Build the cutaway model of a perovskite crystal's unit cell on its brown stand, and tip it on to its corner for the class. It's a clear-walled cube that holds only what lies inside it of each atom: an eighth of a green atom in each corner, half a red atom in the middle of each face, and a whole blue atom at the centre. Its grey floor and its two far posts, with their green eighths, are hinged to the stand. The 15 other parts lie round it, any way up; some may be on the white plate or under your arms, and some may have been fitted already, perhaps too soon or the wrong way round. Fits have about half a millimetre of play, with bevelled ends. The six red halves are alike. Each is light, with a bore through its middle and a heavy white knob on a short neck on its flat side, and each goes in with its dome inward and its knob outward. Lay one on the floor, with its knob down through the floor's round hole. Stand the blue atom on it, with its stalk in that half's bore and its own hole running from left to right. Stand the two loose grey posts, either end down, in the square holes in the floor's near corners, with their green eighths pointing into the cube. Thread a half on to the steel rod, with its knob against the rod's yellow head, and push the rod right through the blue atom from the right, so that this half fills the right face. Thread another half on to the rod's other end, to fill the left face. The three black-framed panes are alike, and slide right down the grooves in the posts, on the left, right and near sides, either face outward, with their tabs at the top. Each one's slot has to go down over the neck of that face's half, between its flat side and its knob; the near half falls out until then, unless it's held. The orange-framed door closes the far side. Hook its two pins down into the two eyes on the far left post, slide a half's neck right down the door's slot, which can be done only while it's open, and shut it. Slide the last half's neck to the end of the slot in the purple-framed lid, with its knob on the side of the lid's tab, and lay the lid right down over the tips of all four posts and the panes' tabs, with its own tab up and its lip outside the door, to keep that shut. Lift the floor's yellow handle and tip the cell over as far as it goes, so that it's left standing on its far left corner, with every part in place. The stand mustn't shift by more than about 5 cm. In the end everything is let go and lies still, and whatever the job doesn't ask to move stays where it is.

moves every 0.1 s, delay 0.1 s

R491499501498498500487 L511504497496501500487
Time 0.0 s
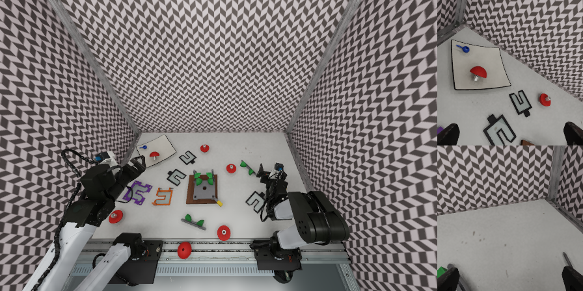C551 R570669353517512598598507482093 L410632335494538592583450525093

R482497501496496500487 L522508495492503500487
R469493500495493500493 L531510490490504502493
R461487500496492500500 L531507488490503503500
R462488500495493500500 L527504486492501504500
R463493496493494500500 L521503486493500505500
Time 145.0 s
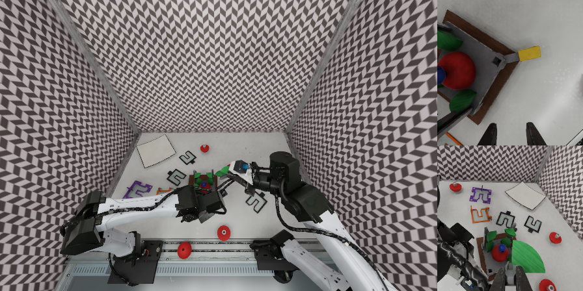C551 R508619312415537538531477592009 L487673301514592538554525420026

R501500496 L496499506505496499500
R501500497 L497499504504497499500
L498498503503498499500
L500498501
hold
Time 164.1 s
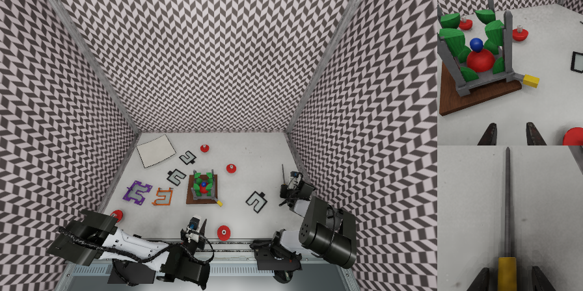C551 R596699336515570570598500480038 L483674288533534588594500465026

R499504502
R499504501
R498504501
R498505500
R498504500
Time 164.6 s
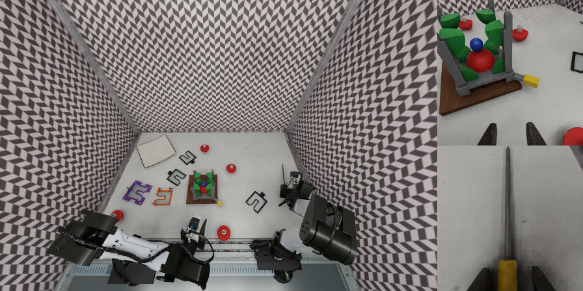C551 R596699337515569571598499480038 L483674288533534588594500465026

R499503499
R499503498
R499503498
R498503498
R498503498
R499503498
R499503497
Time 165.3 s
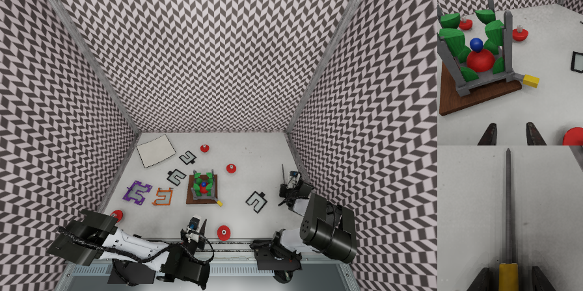C551 R596699337516569571598499479038 L483674288533534588594500465026

R499503497
R498501496
R497499496
R497499496
R497499495
R498499496
R498499497
R498499497
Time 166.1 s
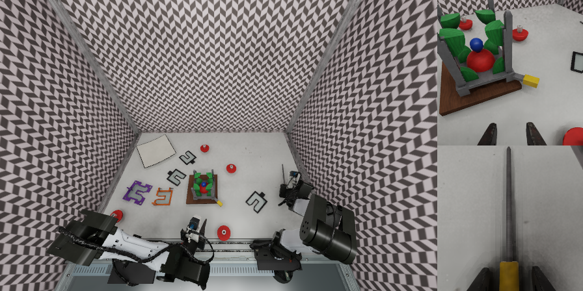C551 R596699337515569570598499479038 L483674288533534588594500465026

R498499497
R499499498
hold
hold
hold
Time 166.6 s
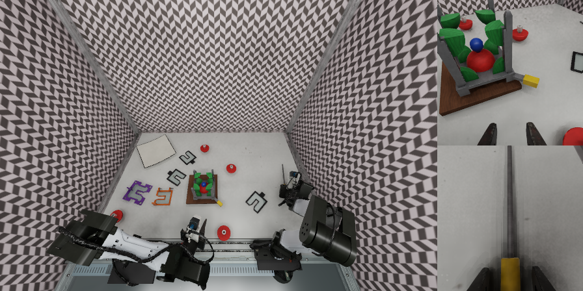C551 R595699336515570569598500479038 L483674287533534588594500465026

hold
R500499500500499500469
R500499500500499500469
R500499500500500500484
R500499501500500500492
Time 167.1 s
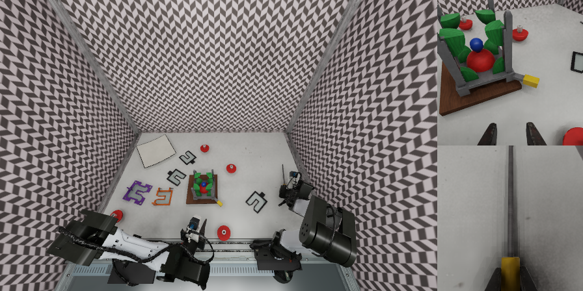C551 R595699336514571569598500480015 L483674287533534588594500465026

R501499501500500500492
R501499501500500500492
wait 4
L498499502497500505540
L496498503494501511540
L493496503490501517535
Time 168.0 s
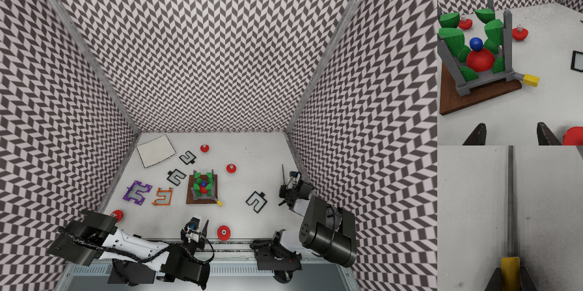C551 R595699336514571569598500480015 L483674287532536588594501465055

L489494503487502521515
L483495502484503524508
L477498500482504526500
L474501498480504527500
L472501495479504526500
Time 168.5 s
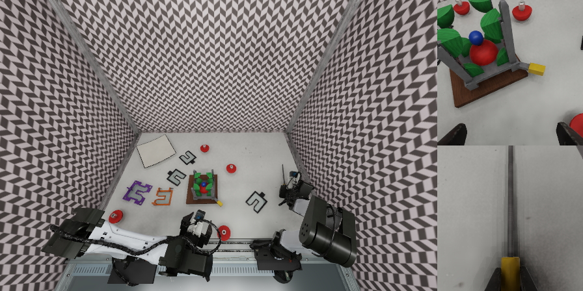C551 R595699336514571569598500480015 L481672288523558578591516461079

L472501493477503525500
L471501490476503523500
L471502488476502522500
L471503486476502520500
L472503484475501519500
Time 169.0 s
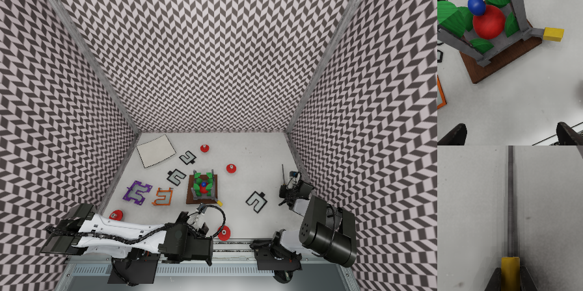C551 R595699336514571569598500480015 L475671287508579561586526455079

L473504482475501518500
L475505480474501517500
L476507478474500516500
L478507477473500515500
L481507476472499514500
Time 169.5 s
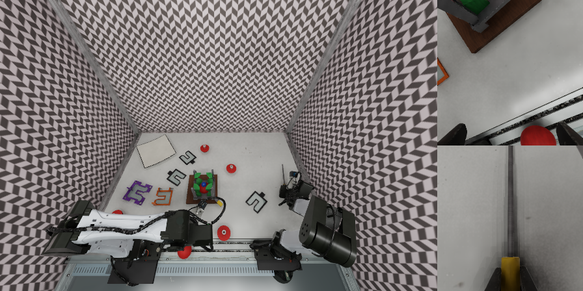C551 R595699336514571569598500480015 L469672282494593536582525448079

L484506475472499512500
L486506474472498511500
L488506473471497510500
L490506473471497509500
L493507474471496508500
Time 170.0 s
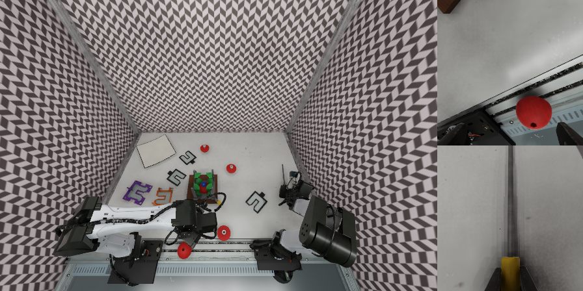C551 R595699336514571569598500480015 L467676275482598503581517444079

L495507475472495507500
L497507477473495505500
L498507479475495504500
L498505481479495504500
L497504483482496503500
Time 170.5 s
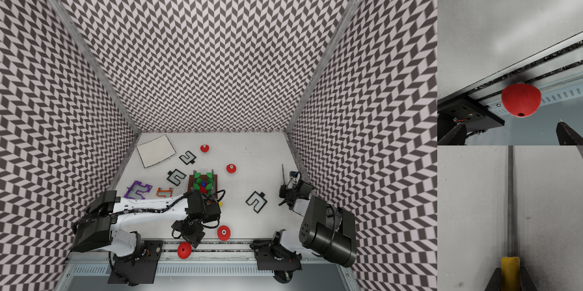C551 R595699336514571569598500480015 L467680270478594476584506446079

L497504485485496503500
L496504487486495503500
L496506488487495504500
L495507488487495504500
L494505489489496504500
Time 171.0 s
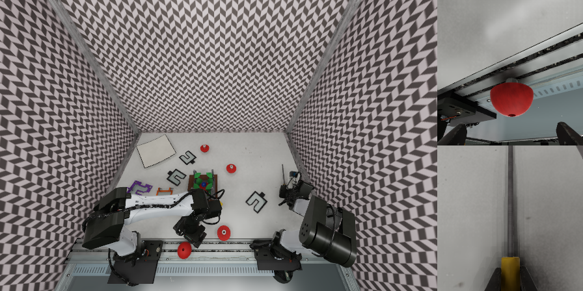C551 R595699336514571569598500480015 L468683268478591464586501448079

L493502490491497504500
L493500491493498503500
L492499492494498503500
L492499492494498504500
L492499492494498504500
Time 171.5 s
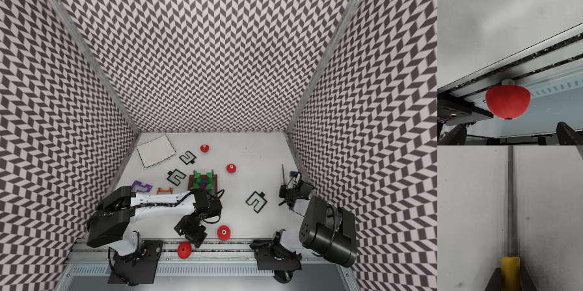C551 R595699336514571569598500480015 L468684267478590461586499449079

L492499493495498504500
L492498495496499504500
L494498496498499503500
L496498498
L498499499
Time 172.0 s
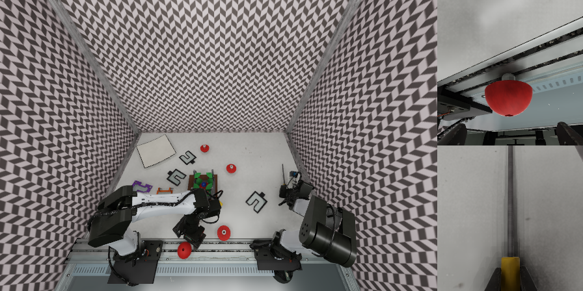C551 R595699336514571569598500480015 L467684266477587457587499451079

hold
hold
hold
hold
L501507498501500499500
L502515495502500497500
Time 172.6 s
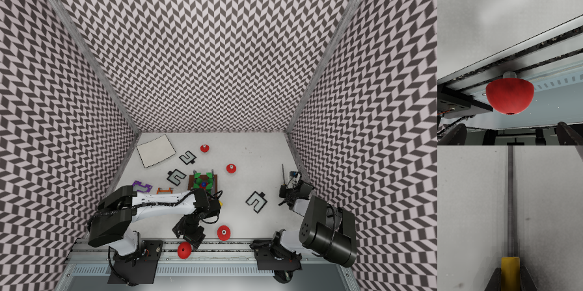C551 R595699336514571569598500480015 L466684265476587457587500451079

L501520493502500497500
L503521493502500496500
L506519494502500495500
L507517495502499495500
L509512497502499495500
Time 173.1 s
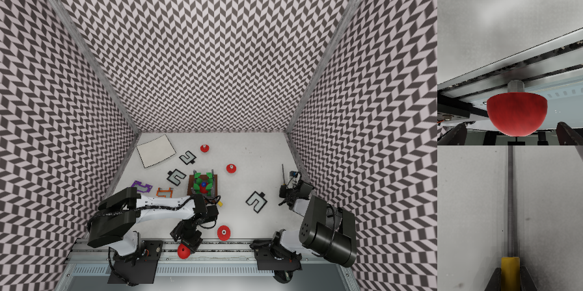C551 R595699336514571569598500480015 L463690262474586457587501450079

L508511497501499496500
L507510497501499496500
L504510496
L504509497
L504508497501500498500
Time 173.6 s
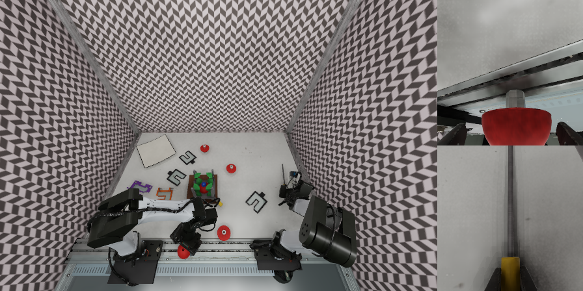C551 R595699336514571569598500480015 L462693261475587457587501451079

L504508497
L504507497
L504506498
L506504499
L506504499
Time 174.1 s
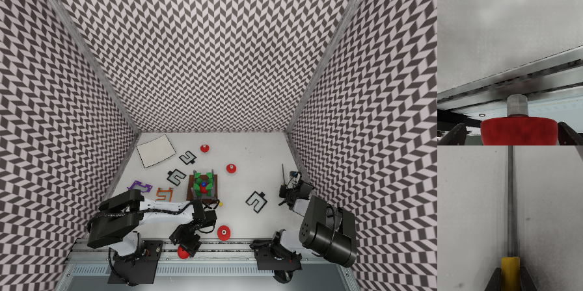C551 R595699336514571569598500480015 L461695260474587457587501450079

L506503499
L506503500
L505502500
L504502500
L502501500
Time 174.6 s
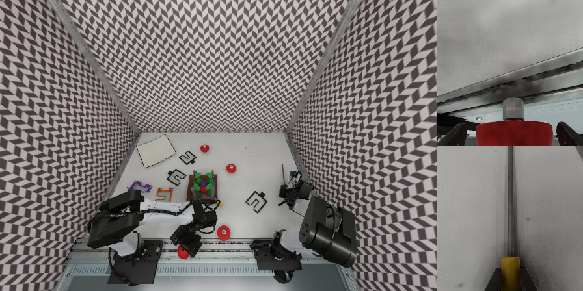C551 R595699336514571569598500480015 L463695260476587457587500451079

hold
hold
hold
hold
L500500500500500500469
L500500500500500500469
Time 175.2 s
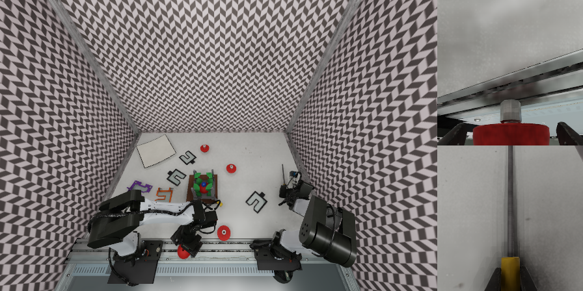C551 R595699336514571569598500480015 L463696260477587458587499451065

L500500500500500500484
L499500500500500501488
L499500500500500501488
L500500500500500501488
hold
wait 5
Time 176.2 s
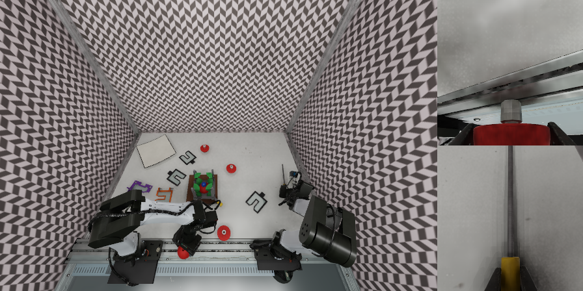C551 R595699336514571569598500480015 L463696260476587457587500451062

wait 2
R500492500 L500491500
R500483500 L500483500
R500476499 L500475501
R499473498 L499469501
R497478495 L498466501
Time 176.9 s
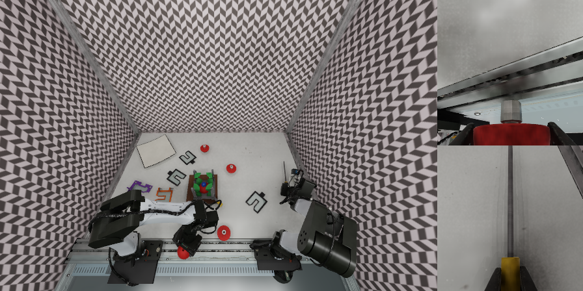C551 R596691338516568572598499480015 L464692260475587457587501450062

R495483492496500502490 L497464501
R489485493494495502490 L499459503496499495490
R483485495494491501490 L500455505492498491490
R474480500494483498490 L503448507489497485490
R465476503494477496490 L506443510486495480490
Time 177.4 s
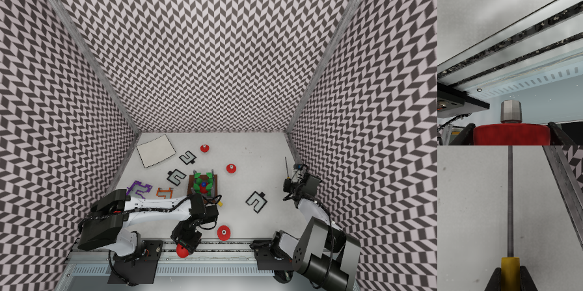C551 R594681339512568572599497486015 L465680262481586453588494453062

R461476504495473495490 L508446509487496476490
R460478503496472495490 L508451508487497475490
R460482501496472494490 L507459508490498475490
R458483500497471494490 L509464510492498475490
R458482501499471494490 L510468512494498474490
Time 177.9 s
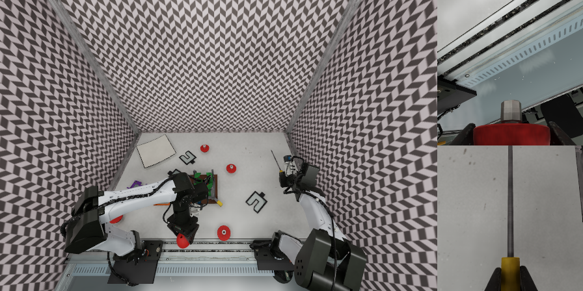C551 R582671343495569572598490516015 L468667268504582443587469461062

R459482501500471494490 L511469513496498473490
R459483500500471494490 L510471514498497473490
R459484499501472494490 L511472515499497473490
R459487498500472495490 L511474517501497472490
R459491496500472495490 L511475518502497472490
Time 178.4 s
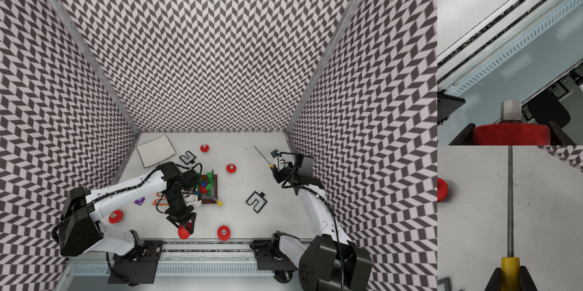C551 R566661347475566570583478551015 L469660275527575440579447470062

R459492495500472495490 L511477520504497472490
R459491494501472495490 L511478521506497471490
R459491492501472496490 L510479522507497471490
R459490491502472496490 L509480522508497471490
R459491489502472497490 L507480523509496471490
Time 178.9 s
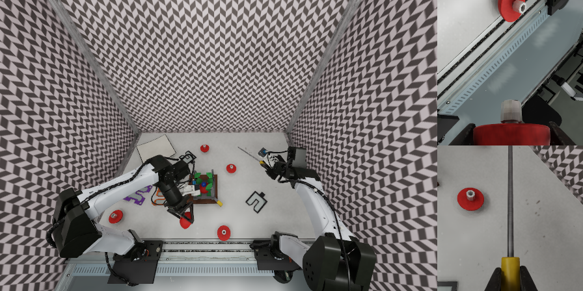C551 R553655348459565564562469572015 L471656282546568443568432473062

R459491487502472497490 L506480524511496471490
R459491486502472497490 L505479525513496471490
R459491484503472498490 L504479525514496471490
R459491482503472498490 L503478525515496471490
R460492480503472498490 L501477526517496471490
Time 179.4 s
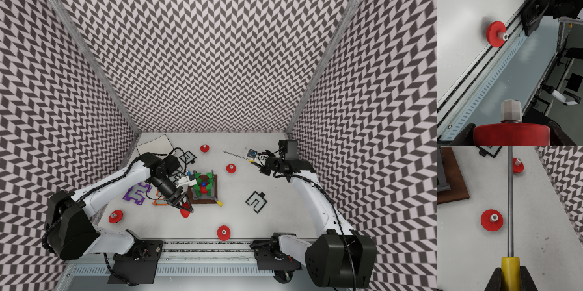C551 R539649347443563553533459585015 L470654292565560452553420473062

R461491478504473499490 L499475527518495471490
R462491476504473499490 L498473527520495471490
R463492474504473500490 L496472526521494472490
R463492474504473500490 L494471526522494473490
R466493474503475500490 L492470525523493475490
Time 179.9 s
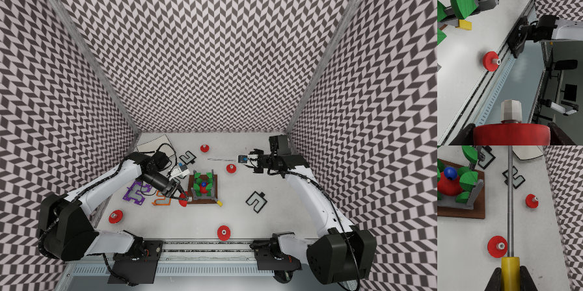C551 R523642341429559538501446584015 L466650302582547468536413466062

R468494474503476501490 L491470524523493477490
R473496474502479501490 L491470520522494479490
R476498475501481501490 L491470518522494480490
R479500476500483501490 L491471516520495482490
R480500478499485501490 L491472514520495484490
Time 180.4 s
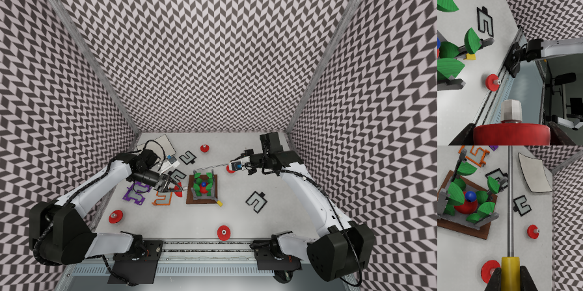C551 R513639336421556525480438576015 L461645310591537483527414456062

R487502481497489501490 L500475511517497487490
R492504485495493501490 L508478507515499489490
R497505488494496501490 L512480505513500490490
R498505489494497501490 L511482504510501491490
R498505490493497500490 L510483506509500492490
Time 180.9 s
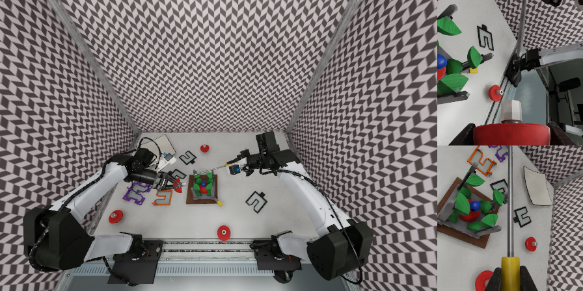C551 R510638334419555521475436572015 L462643312593535488525417450062

R498505490493498500490 L510483506509500492490
R498505491494498500490 L510483505509500492490
R498503493496499500490 L509483505510500492490
R499502495 L508482505510500492490
R500501498 L506482504510500492490
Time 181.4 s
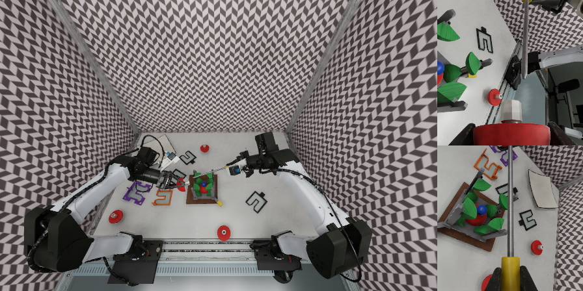C551 R509639331419556516473440575015 L465643314593534489525416452062

L504482502510501492490
L503482501510501493490
L502482500510501493490
L502482500511501493490
L502482501511501493490
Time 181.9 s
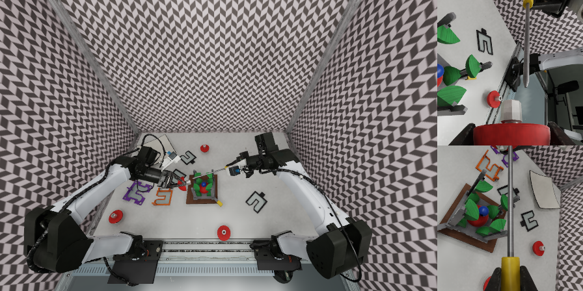C551 R509639331419556516473440575015 L465643314594534489525416452062

L502484501510502493490
L502490501506501495490
L501495501503501497490
L500498501
hold
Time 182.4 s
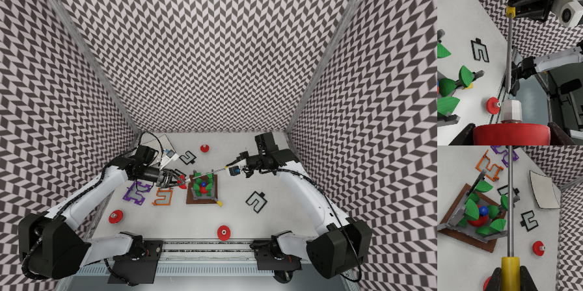C551 R509639331419556516473440575015 L466639314595529491519419445062

hold
hold
hold
L501502503500500499490
L503503505501500498490
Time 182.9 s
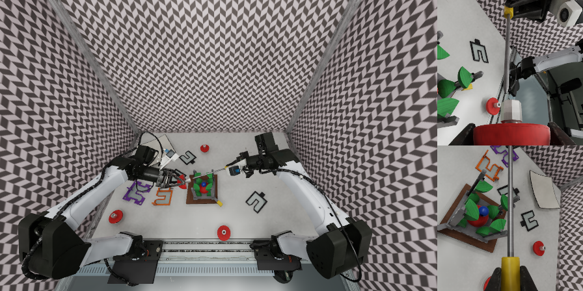C551 R509639331419556516473440576015 L466639314595528491518419444062

L504504506
L503504505
L502503504
L502503502
L501504502
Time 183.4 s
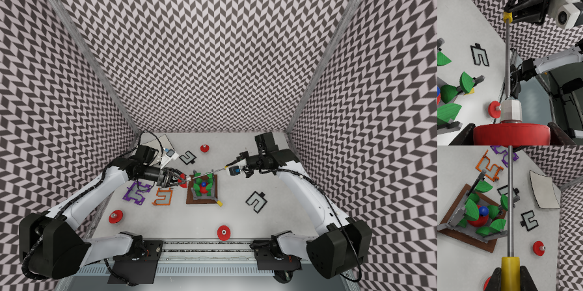C551 R509639331419556516473440576015 L466638316596527492517421441062

L501504501
L501504501
L501504501
L501504501
L501502500
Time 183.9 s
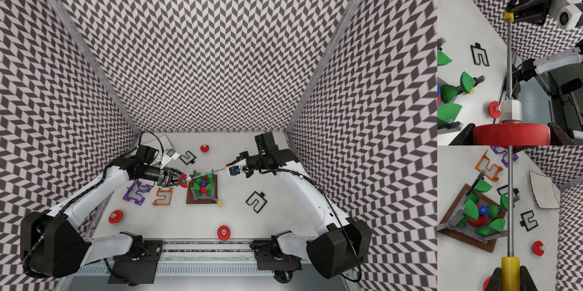C551 R509639331419556516473440575015 L467639316596527492517420442062

hold
hold
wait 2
L500500500501501500490
L501500501
L503500502
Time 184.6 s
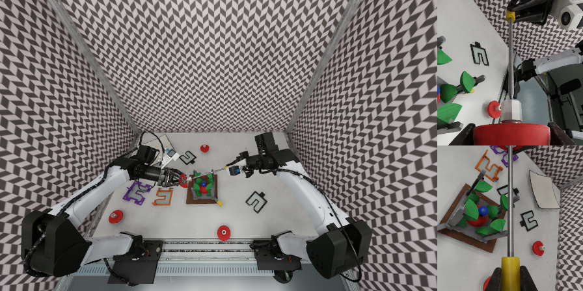C551 R509639331419556516473440575015 L467640316596527491517420443062

L505499502
L507498503
L507498504
L508499505
L508499505
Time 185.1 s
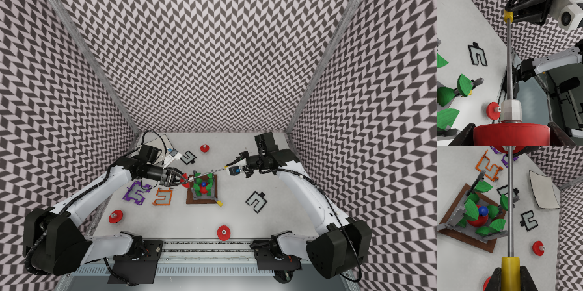C551 R509639331419556516473440575015 L469639316596526490516420443062

L509500505
L509500505
L508500505
L505501504
L503501504
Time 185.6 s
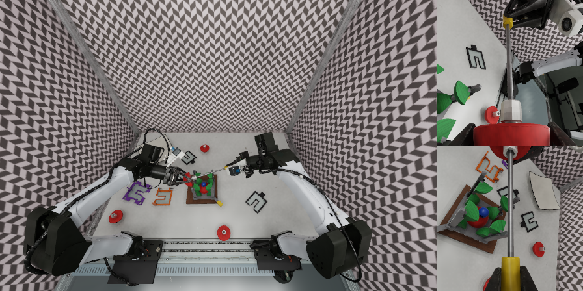C551 R509639331418555515473440576015 L472639317596525489515419443062

L501502503
L501502503
L501502503
L501502503
L500502503
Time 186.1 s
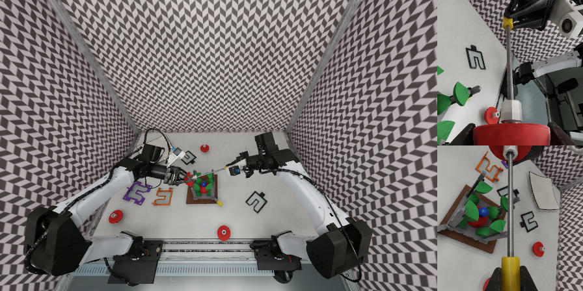C551 R509639331418556515473440575015 L473639318596525490515419443062

L500501502
hold
hold
hold
hold
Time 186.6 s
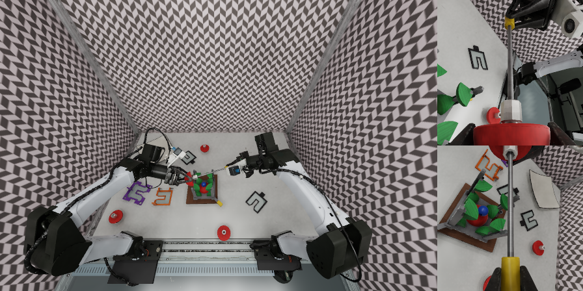C551 R509639331419556516473440575015 L473639318596526490516420443062

hold
L509499503500500499508
L519498506
L528498509
L531498511
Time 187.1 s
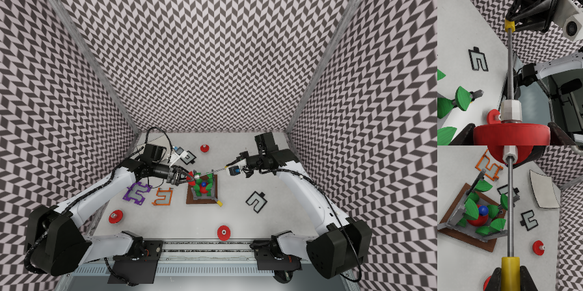C551 R509639331419556516473440576015 L477639319596527491517420442063

L532498512
L532497513
R499498501 L532496514
R498496501 L533494514
R498496502 L524493511
